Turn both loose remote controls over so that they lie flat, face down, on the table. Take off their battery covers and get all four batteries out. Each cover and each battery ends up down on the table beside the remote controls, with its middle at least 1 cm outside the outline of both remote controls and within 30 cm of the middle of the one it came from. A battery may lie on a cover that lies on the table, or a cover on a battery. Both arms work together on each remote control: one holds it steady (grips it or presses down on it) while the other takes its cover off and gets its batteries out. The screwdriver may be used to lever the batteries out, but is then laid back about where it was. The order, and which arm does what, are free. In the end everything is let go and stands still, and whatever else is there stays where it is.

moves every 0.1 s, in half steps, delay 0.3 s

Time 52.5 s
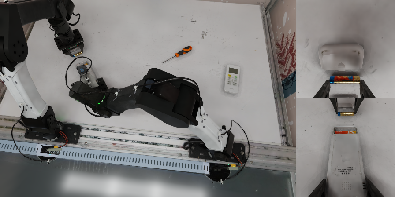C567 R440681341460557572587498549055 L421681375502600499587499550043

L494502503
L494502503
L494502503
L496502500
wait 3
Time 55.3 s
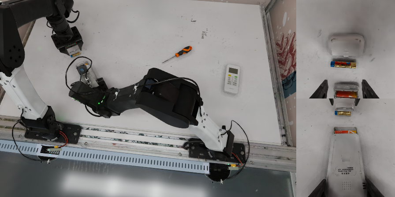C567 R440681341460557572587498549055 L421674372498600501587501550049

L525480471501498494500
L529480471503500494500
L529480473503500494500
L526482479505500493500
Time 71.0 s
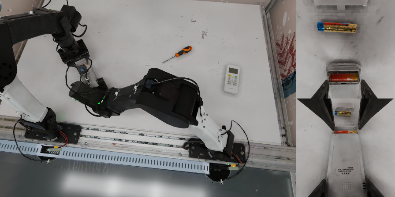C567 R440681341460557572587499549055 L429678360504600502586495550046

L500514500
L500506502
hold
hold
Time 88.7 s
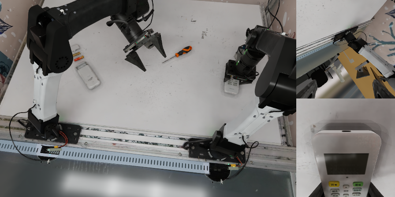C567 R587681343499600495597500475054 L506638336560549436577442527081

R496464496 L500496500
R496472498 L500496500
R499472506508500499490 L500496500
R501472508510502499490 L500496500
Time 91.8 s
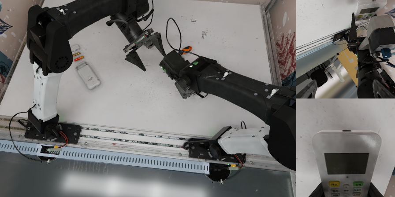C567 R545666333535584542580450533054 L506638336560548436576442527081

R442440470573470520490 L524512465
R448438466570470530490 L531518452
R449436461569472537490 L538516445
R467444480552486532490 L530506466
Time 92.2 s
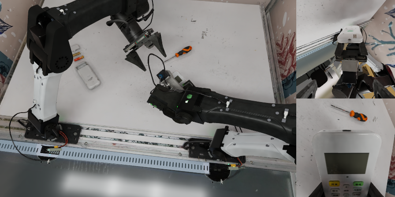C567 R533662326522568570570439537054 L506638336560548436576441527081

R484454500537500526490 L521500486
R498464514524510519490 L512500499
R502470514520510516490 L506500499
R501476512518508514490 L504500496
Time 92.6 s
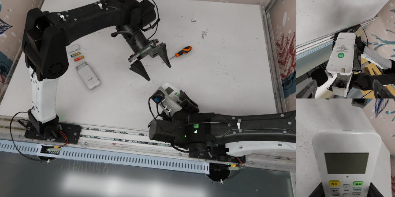C567 R524657316496549587567436539054 L509641328558549435577443527081

R501478510516506514490 L502500496
R501478510513506513490 L502500496
R503478510513506513490 L501500494
R501478508513506511490 L501500494
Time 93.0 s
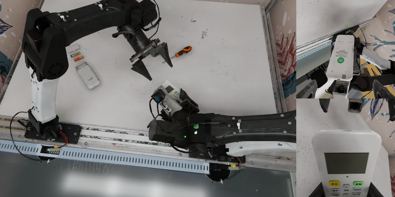C567 R524655317496544590569437535054 L511641329560549436577442527081

R501478508513506511490 L501500494
R501478510513506511490 L501500494
R501478510513506511490 L499500494
R501478510513506511490 L501498494
R501478510513506511490 L501498494
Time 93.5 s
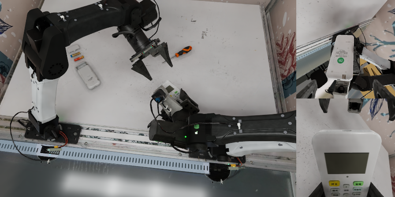C567 R524655317496544590570437534054 L511641329560549436577442527081

R501478508513506511490 L501498494
R501488506507502505490 L506504481500498496500
R500500502500500500490 L512510466497494492500
L515512458497492490500
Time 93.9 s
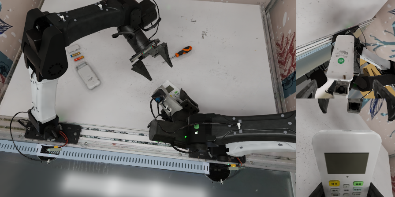C567 R524655317496544590570437534054 L511641329560549436577442527081

L524508461499492488500
R498496502 L529502475500492486500
R498494502 L528502485501492488500
R498494504 L525502489501494490500
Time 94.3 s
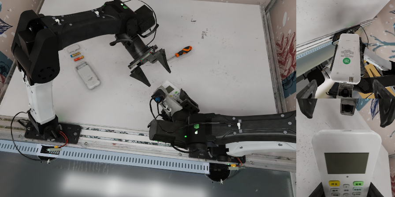C567 R524656317496545589569437535054 L510644325561547437576443531081

R498494504 L523502487501496490500
R498494502 L520500484501496490500
R496494502503502506490 L518500482501496492500
R496494502503502506490 L517498486501496492500
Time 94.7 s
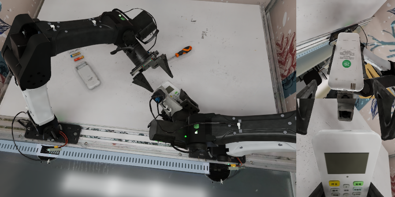C567 R524656317496545589568436535054 L512645320565544438573441535081

R498494502503502506490 L515494494501498492500
R496492502503500506490 L512496499501498494500
R496492502503500506490 L508496499503500494500
R496492502503502506490 L506498499
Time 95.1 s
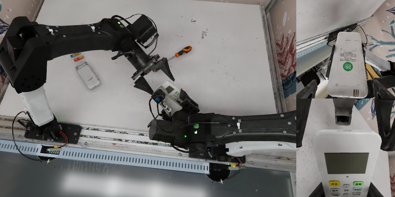C567 R524656317496545589568436535054 L514646318567542439571440537081

R496492502503502508490 L504500498
R496492502503502508490 L504500498
R496492502503502508490 L504500498
R496492502503502508490 L504500498
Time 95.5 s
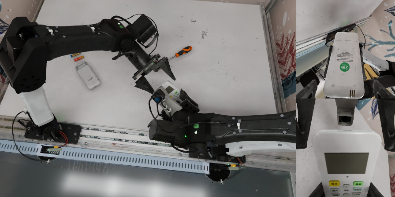C567 R524656317496546589567435536054 L514646318568541440570439537081

R496492502503502508490 L504500498
R496492502503502508490 L504500498
R496492502503502508490 L504498498
R498492502503502506490 L502496498
R498494502503502506490 L502496496
R498494502 L502496496
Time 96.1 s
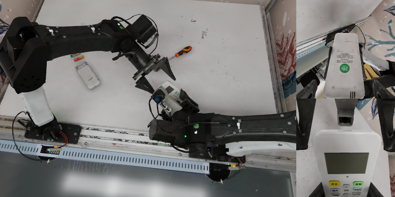C567 R524656317496546589568436536054 L515646318569541440569438537081

R500496502 L502498496
R500496502 L502498496
R500496502 L502498496
R500496502 L502498496
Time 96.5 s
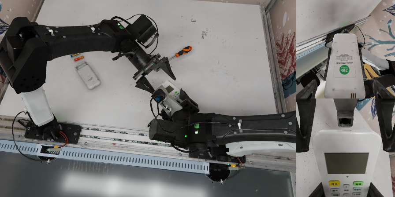C567 R524656317495545589569437535054 L515646318569541440569437536081

R500496502 L502498496
R500496502 L500498496
R500496502
hold
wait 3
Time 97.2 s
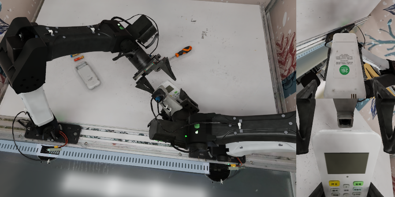C567 R524655317495545589570438535054 L515646318569541440569437536081

L500500500500500502491
L500500500500500502491
L500500500500500500482
L500500500498500502482
L500500500500500502482
L500500500500500500482
L500502500498500502483
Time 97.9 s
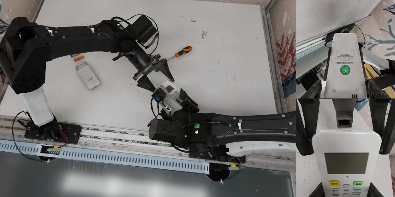C567 R524655317495545589570438535054 L515646318569541440569437536063

L500502500498500502491
L500502498498500502491
R500500500502500500528 L500502500498500502491
R500500500502500500528
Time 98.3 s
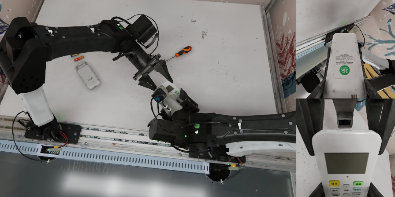C567 R524655317495545589570438535054 L515645318569541440569437536055

R500502500500500500519
R500504498
R500506498
R500506496
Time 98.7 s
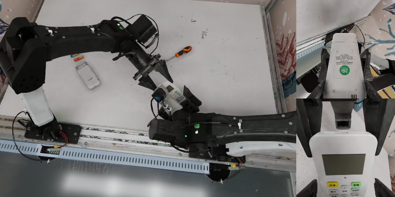C567 R524654318496543590571437533081 L515645318569541440569437536055

R501494470
R502480443
R505470421
R522480443497504494500
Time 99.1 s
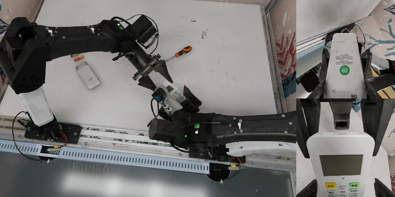C567 R524654318496543590571438532081 L515646318569541440569438536055

R566484462493520495500 L514506502516500498490
R598480473488530501500 L525512503532502498490
R584482478488526499500 L525512505532502498490
R594492495482530502500 L530512515542502495490
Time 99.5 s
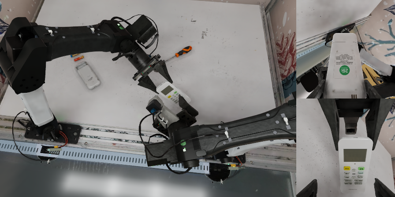C567 R519649307490543590572441536081 L515646318568541440569438536055

R608502514476538503500 L533514522549500492490
R596506513478532498500 L529514523545500493490
R600512515475530495500 L533514520549502492490
R602520515473530491500 L537512524553502492490
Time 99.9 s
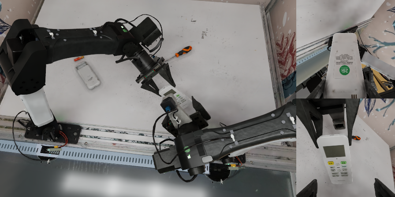C567 R528645306496545589581450530081 L517648316566549443571435528055

R588522510476522487500 L535506526547500491490
R589524508473520489500 L537506528551500490490
R587524506469518489500 L540510530555500490490
R573528504470516487500 L536506530549500490490
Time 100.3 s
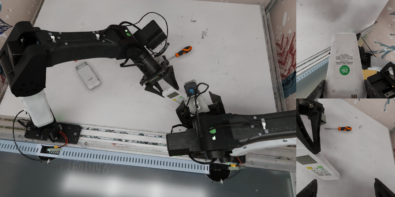C567 R539643310504552585591462519081 L520651316565557450572432516055

R563530503467512494500 L542504530553502488490
R553532506464506498500 L544504535559502487490
R556532516461514508500 L552506536565502487490
R535534522461506514500 L556508536569502488490
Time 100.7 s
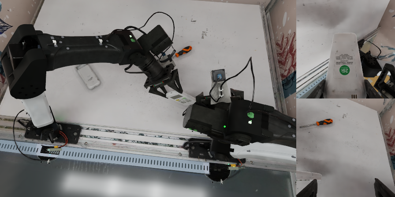C567 R555642314517558580596471501081 L523653315564565459572431501055

R502536534462494518500 L557508540571502488490
R487534544467490528500 L559510544573500488490
R482530550472492533500 L560512546573500488490
R482520556478500539500 L560512548573500486490
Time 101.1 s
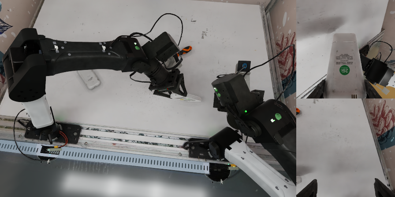C567 R571643315535568565594473477081 L527656315563572472571431483055

R482514558482506540500 L560510548573500486490
R484514558484512540500 L558508550573498486490
R484516556486516540500 L558510548573498488490
R486518554488522540500 L556510546573498488490
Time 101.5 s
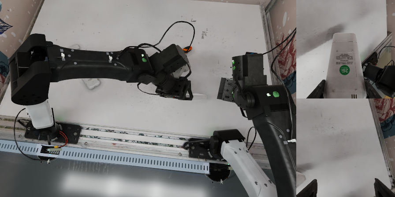C567 R577648319535581547593477470081 L533659315564576490568438462055

R488518552488526540495 L554510546573498488490
R489520549486530540495 L552506546573496486490
R489518548486532540495 L552504546573496486490
R491522541484532540500 L550504547573496488490
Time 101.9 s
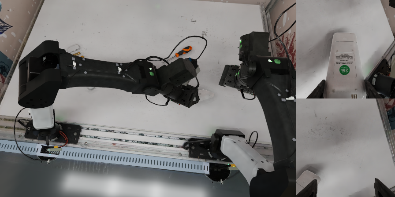C567 R580652327529591530589485458080 L540663316566575509564451441055

R488526536483534542500 L550502547573496486490
R487526530481534542500 L547500545573494486490
R481528528479536543500 L547502543575494484490
R476532523479536543500 L545508543575494484490
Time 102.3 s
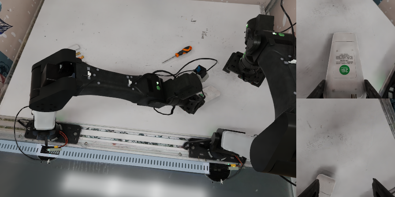C567 R583653334524595520582491444075 L546666317568569524560466428055

R456544503480532540500 L535524540561492485490
R440550485482526536500 L525530539547490485490
R433548475485520532500 L514526539534488484490
R441540475487512528500 L510504535526488483490
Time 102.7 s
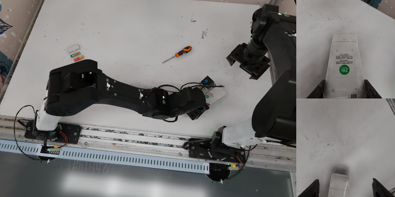C567 R586657342514599506568495427075 L553673318571558540555490417055

R445542474489504523500 L503502528521488488490
R449542478490500521500 L499502524515488490490
R449544478492498521500 L497504523513488490490
R454540481494498519500 L497506523513488492490
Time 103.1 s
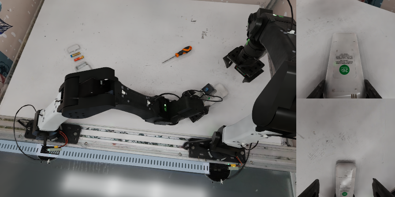C567 R583662340508600501559496419075 L556679320573550546555498416055

R456534485496498519500 L495508523511488493490
R458530487496496519500 L492510521511490495490
R458526487498496518500 L492510521511490495490
R458526485496496517500 L492512521511490495490
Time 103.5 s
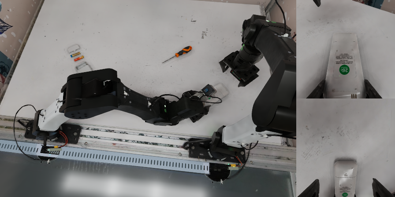C567 R581666338507600499558495419075 L557680321574548547555498417055

R458526483496496517500 L490514521510490497490
R460518484496496517500 L490514519510490497490
R464514486496496517500 L488512519510490497490
R466510488496496517500 L488512519510490497490
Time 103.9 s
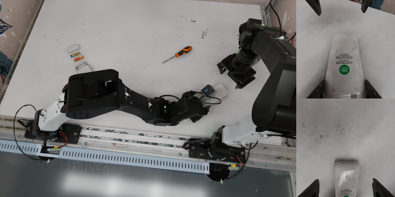C567 R580669338507600499558495418075 L557680321574547548555498416055

R466510486496494517500 L488512519510488499490
R466510486496494517500 L490512519510490499490
R466510484496494517500 L488512519510488499490
R466510484494494517500 L490512519510490499490
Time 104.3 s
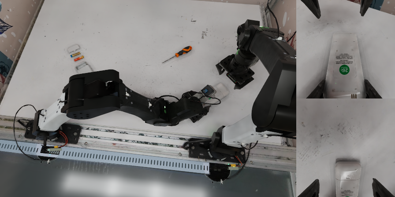C567 R579670338507600499557496418075 L557680321574547548555498416055

R466510482494494517500 L488512519508490499490
R466508484494494517500 L488512519508490499490
R466508484494494517500 L490512519508490499490
R466508484496494517500 L488512519508490499490
R466508484496494517500 L488512519508490499490
R466508484496494517500 L490512519508490499490
R465512478494496517500 L492510515510492497490
R463514474494498517500 L493510511510494497490
R462518470496500517500 L495510509510496497490
R462516468496502517500 L496510504510498497490
R462516470498504516500 L498510500510500497490
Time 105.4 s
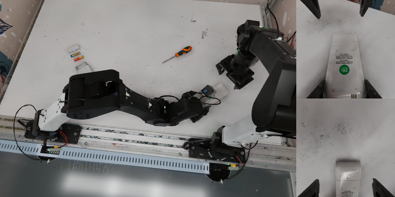C567 R579671337507600499557496418075 L557680321574546548555498416055

R465512476498502516500 L498508500509498495490
R466512480496498517500 L498508504507498495490
R466508486496496517500 L497508508507496495490
R466508486496496517500 L495508511507494495490
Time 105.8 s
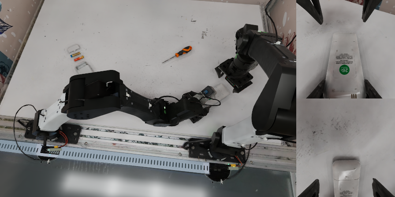C567 R578672335507600499555496416075 L557680320575546547554499416055

R466508484496496517500 L495508513508494497490
R466508484496496517500 L495508513508494497490
R466508484496496517500 L493508513508494497490
R466508484496494517500 L493508513508494497490
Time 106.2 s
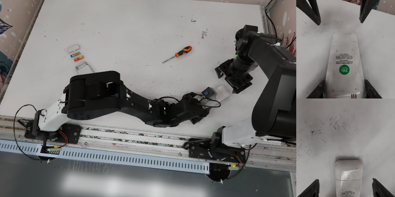C567 R578672334507600499554496416075 L558680319576546546553499415055

R466508484496494517500 L495508511508494497490
R466508484496494517500 L493508513508494497490
R466508484496494517500 L493508513508494497490
R466508484494494517500 L493508513508494497490
R466508482494494517500 L495508511507494495490
R470508485496496515500 L493508513507494495490
R474506487496496515500 L493506513506494497490
R474506487496496515500 L493506511506494497490
R475504489497496512500 L493506511506494499490
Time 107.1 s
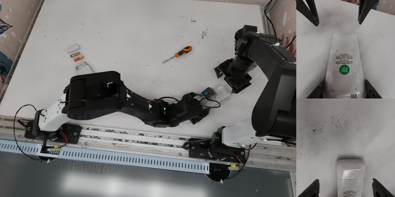C567 R577673335506600500554497416075 L558681319576545546552499415055

R477504489497496512500 L493506511506494499490
R477504489497496512500 L493506511506494499490
R477506489497496512500 L493506511506494497490
R477506489495496513500 L493506511506492497490
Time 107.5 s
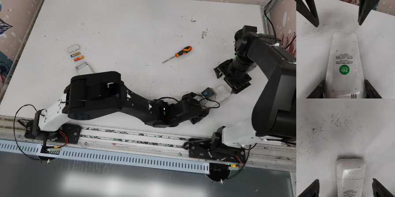C567 R577673334505600500554497416075 L558681319576545546552499415055

R477506489495496513500 L495506511506492499490
R477506489495496513500 L495504511504492500490
R477504489497496512500 L495504513504494500490
R477504489497496512500 L495504513504494500490
R479504490497496510500 L495504511504494500490
